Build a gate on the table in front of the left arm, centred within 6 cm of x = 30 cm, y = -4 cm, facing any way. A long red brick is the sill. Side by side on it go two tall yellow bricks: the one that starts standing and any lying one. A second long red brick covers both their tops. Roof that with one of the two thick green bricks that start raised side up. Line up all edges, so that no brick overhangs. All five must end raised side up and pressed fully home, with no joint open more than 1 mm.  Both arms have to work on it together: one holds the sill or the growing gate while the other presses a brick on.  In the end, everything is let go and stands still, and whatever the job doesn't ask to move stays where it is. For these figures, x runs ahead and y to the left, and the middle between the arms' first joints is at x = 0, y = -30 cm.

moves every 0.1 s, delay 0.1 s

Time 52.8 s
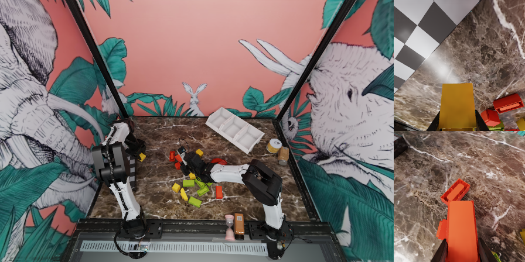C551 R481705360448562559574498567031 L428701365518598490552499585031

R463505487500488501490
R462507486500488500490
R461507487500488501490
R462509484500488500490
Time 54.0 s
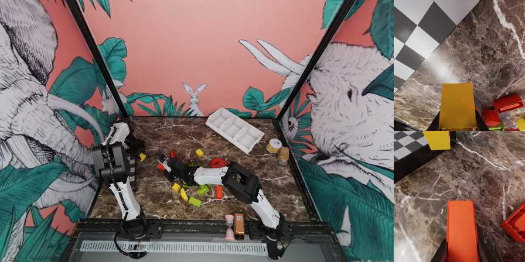C551 R460713352437562546557497582031 L428701365518598490552499585031

R487501492500495502490
R486500492500495502490
R486501491500495502490
R485500492500495502490
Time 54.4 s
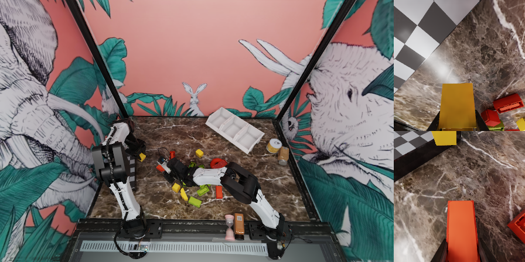C551 R459715351436563544555498584031 L428701365518598490552499585031

R486498494500496502490
R488496495500497502490
R490495496500498502490
R491496496
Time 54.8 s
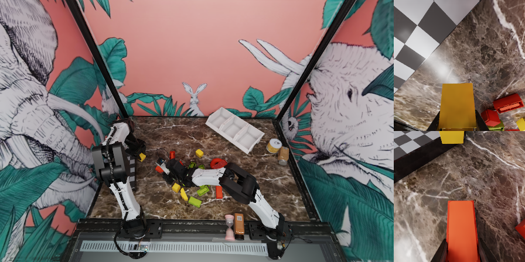C551 R458715350435563543554498584031 L428701365518598490552499585031

R492496496
R492496497
R492496497
R492496497
R492496497
R492496497
R493498497
R496500497
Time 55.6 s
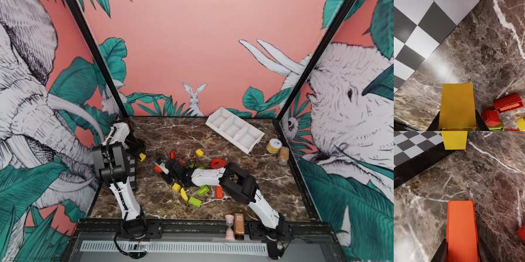C551 R456714350434561543553498585031 L428701365518598490552499585031

R499503498
R500502499
R501502499
R501502499
R500502499
R501502499
R501502499
R500502499
R501502499
R501502499
R501502499
R499506499 L507500496498500496490
R497510498 L515500492496500492490
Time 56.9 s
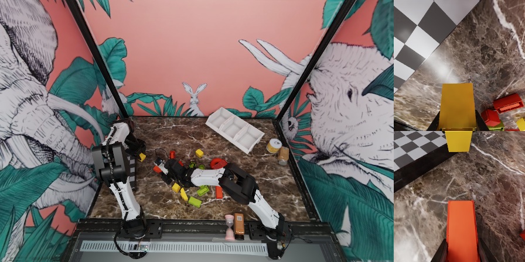C551 R456714350433561542552498585031 L428701366518598490552499585031

R495514498 L526501486492500486490
R493515498 L534502479488500482490
R494511499 L538506475486501480490
R494506501 L537510475486501480490
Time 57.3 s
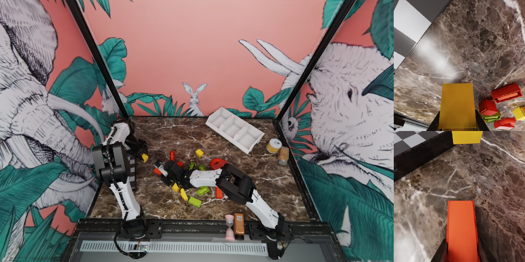C551 R455720348435564541551498586031 L435700362530594486551496586031

R495502502501501503490 L531511479488500483490
R496502502501502502490 L525511483490500486490
R497503502 L521510487492500490490
R498504501 L518510488493500492490
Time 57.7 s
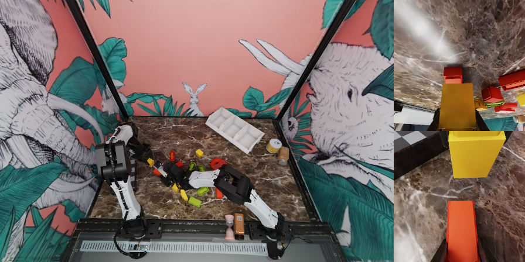C551 R454721349434562541551498586031 L441703358541589479551497586031

R499504501 L514509490494500493490
R501504501 L512508493496500495490
R501503502 L511508494497500496490
R501503502 L510507495497500497490
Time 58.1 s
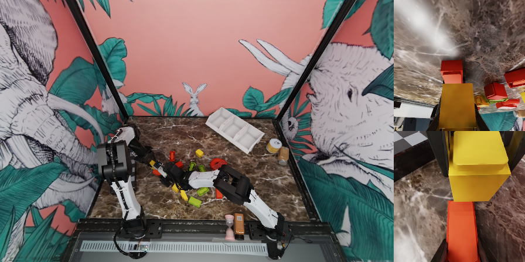C551 R453721349433562541551498586031 L445705355545586476551497586031

R501503502 L508508496497500497490
R501504502 L507508497498499498490
R501503501 L506509496498499498490
R501503501 L505507496497499498490
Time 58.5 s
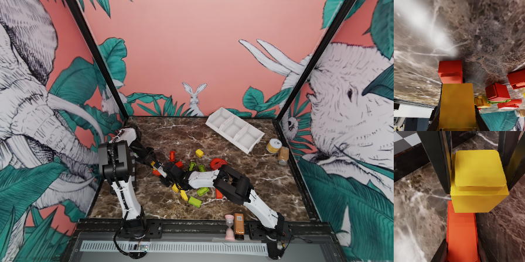C551 R453721349433562541551498586031 L446707354545586475552497585031

R502503501 L504504498
R502503501 L504502499
R502503501 L504502499497499499490
R502503501 L504502498497499499490
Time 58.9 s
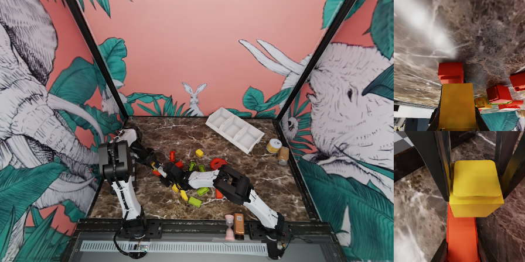C551 R453721349433562541551498586031 L447707354545586475552497585031

R502503501 L503502498497499499490
R502503501 L503502498497499499490
R502503501 L503502498497499499490
R502503501 L502502498497498499490
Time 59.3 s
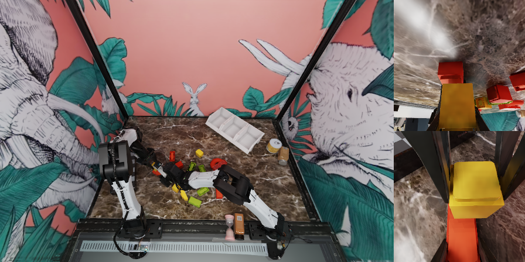C551 R453721349433561542552499585031 L447707354545586475552497585031

R502503500 L502502498497498499490
R502503500 L503502498497499499490
R501503500 L503501498497499498490
R501503500 L503502498497499498490
R501501500 L502503495494500497490
R500500499 L502504492491500495490
L503504492491500495490
L503502494493501496490
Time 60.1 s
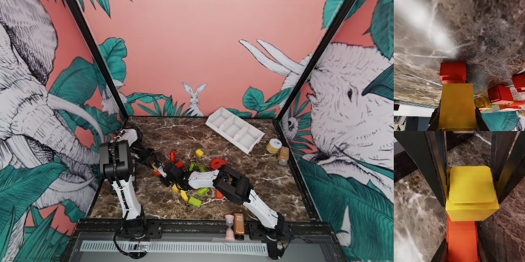C551 R453721349433561543553499585031 L447709353546584472553499585031

L502498496495500497490
L502497497496500497490
L502498497496500497490
L502499497496500497490
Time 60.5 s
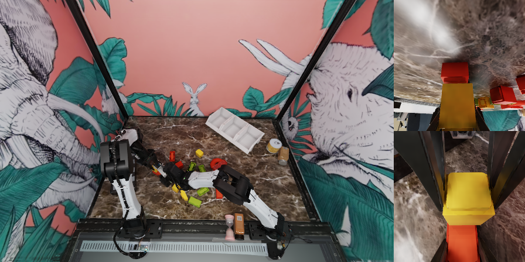C551 R453721349434561543553499585031 L447709353547584471553500585031

L502499497496499497490
L502499497496499497490
L501499497496499498490
L501499497496499498490
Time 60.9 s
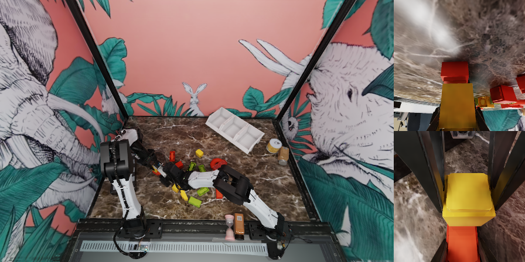C551 R453721349434562542553498585031 L447709353547583471553500585031

L501499497496499498490
L501499497496499498490
L501499497496499498490
L501499497496499498490
L501500498496499498490
L501500498497499498490
hold
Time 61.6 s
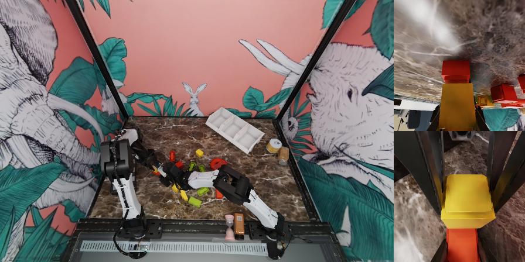C551 R453721349434562542553498585031 L448709353548582469553501585031

hold
hold
hold
L498500500500500501490
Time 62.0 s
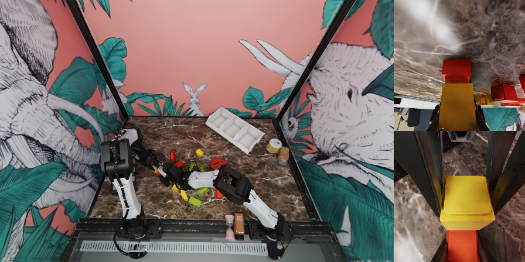C551 R453721349434562542553498585031 L448708352549581468552502585031

L497501501
L497501501
L497501501
L498501500
L498501500
L498501500
hold
L499501500
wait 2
L499501500
L499501500
L499501500
L499501499
L499501500
hold
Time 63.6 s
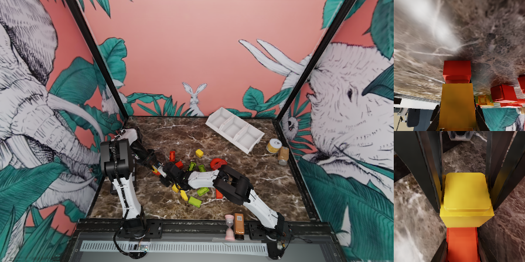C551 R453721349434562542553498585031 L447708353548582469552502585031

hold
L500503499
R500500499 L500505499499501501490
L500507498498501500490
L500509497497501500490
L501510497497500500490
L501511496496500500490
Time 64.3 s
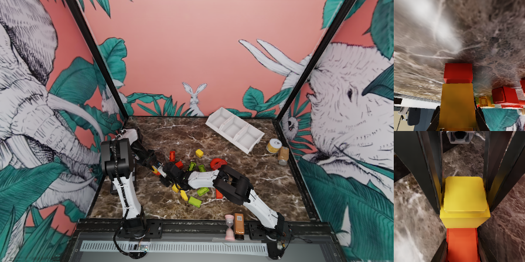C551 R453721349434562542553498585031 L447709353548581467552503585031

L501511496496500500490
L501511496496501500490
L501511496497501500490
L501508495
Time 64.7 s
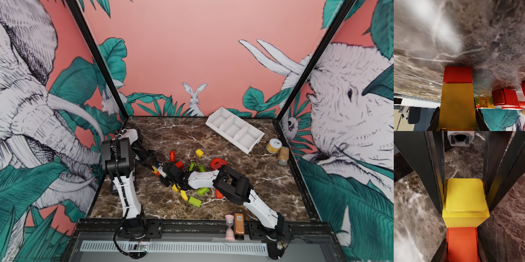C551 R453721349434562543553498585031 L447710353549581466552504585031

L501508495
L501508495
L501508496
L501508495
L501508496
L500508496
L501508496
L501508496
L501508496
L501510495500500502490
L501513495502500503490
L501512495502500503490
L501512495
L501511496
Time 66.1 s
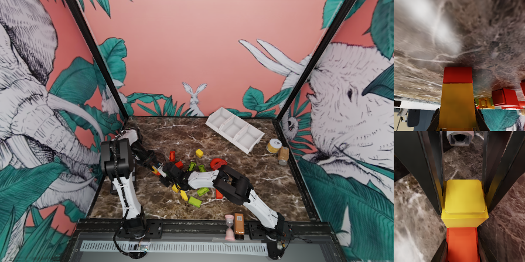C551 R453721349434562543553498585031 L447710353549582469552502585031

L501511496
L501511496
L501511496
L501511496
L501511496
L501511496
L501511496
L501511496
L501511496
L501511496
L501511496
L501511496
L501507498501500502490
L500502499503500502490
L500502499503500502490
L500502499
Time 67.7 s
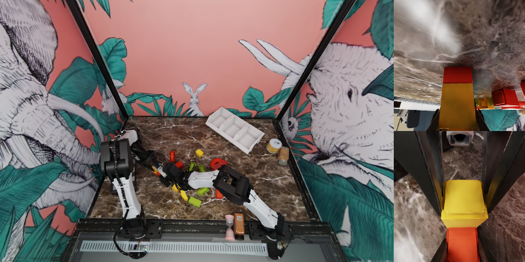C551 R453721349434562543553498585031 L447711352548582469552501585031

L500502499
L500502499
L500502499
L500502499
L500502500
L500502500
L500502499
L500502500
L500502500
L500502499
L500502499
R500496499500500500533 L500501500501500501490
R500493499500500500533 L500500500500500500490
R500488500500500500527
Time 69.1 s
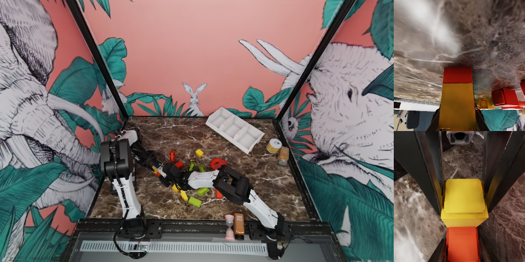C551 R453721349434562542553498585048 L447711352548582470552501585031

R498482501
R498479501
R496477502501500503500
R497464502502500504500
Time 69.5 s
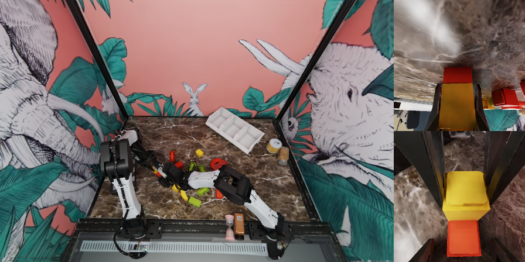C551 R455721347437566541553498585062 L447711352548582470552501585031

R498451502502500505500
R503439499502500505500
R506430497503500506500
R507437496503500506500
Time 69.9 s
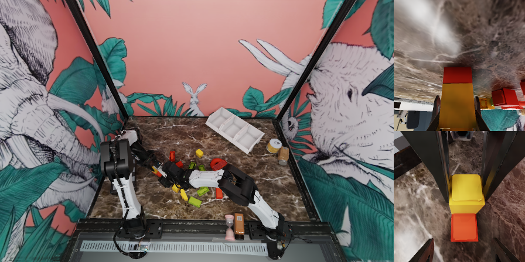C551 R457712345438568540552498585062 L447711352548582470552501585031

R514451490502500504495
R522466484500500502495
R523475484499501501500
R523476483500501501500
